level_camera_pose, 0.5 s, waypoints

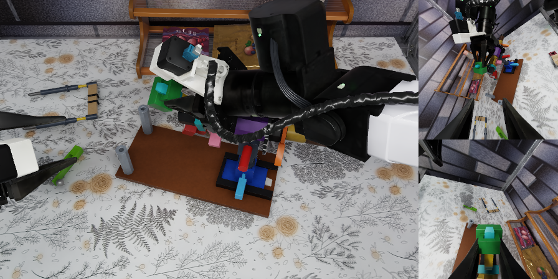R -42 347 334, -82 41 38, 22 -39 89, 30. L -177 328 235, 80 29 53, 21 69 -69, 49. Camera 590, 1 81 59, 100 -1 0
R490587333418541538522461589030 L456582309580529553521569431049

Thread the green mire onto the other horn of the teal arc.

R493590333411529534521460589027 L456582309580529552520569431050
